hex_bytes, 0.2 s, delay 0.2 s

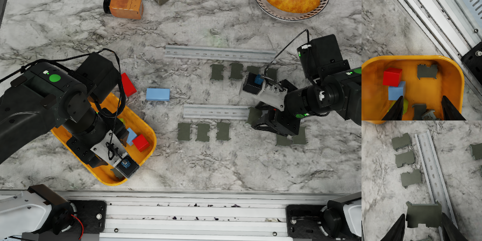R 143 643 212, -57 82 5, 29 15 94, 46. L -178 620 130, 16 96 -21, -68 -5 -73, 50. Camera 712, -5 95 30, 100 5 0

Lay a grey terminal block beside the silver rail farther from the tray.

7BB80382B7DD7A675B9C68077FD8057F97F57FC739
